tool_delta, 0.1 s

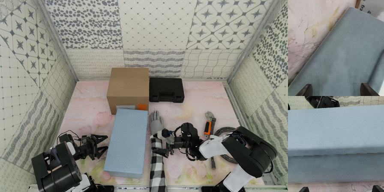R 57 780 326, -95 29 8, 8 2 100, 80. L -200 804 341, 76 38 53, 4 -84 55, 61. Camera 875, 0 77 63, 100 0 0

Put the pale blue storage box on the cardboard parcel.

R511508528498501501499 L491502515499495500499
